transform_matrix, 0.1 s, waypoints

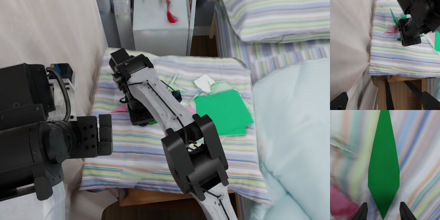R 423 81 26, 0 0 -100, -98 -18 0, 43. L 272 180 303, 46 -2 -89, -1 -100 2, 95. Camera 71 34 793, 44 -3 -90, -5 -100 0
right matrix: 0.179 -0.984 0.004 0.423 -0.984 -0.179 -0.003 0.081 0.003 -0.003 -1.000 0.026; gripper: 0.043
left matrix: 0.886 -0.006 0.464 0.272 0.002 -1.000 -0.016 0.180 0.464 0.015 -0.886 0.303; gripper: 0.095

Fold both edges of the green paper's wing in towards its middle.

right matrix: 0.177 -0.984 0.008 0.423 -0.984 -0.177 -0.001 0.082 0.002 -0.008 -1.000 0.013
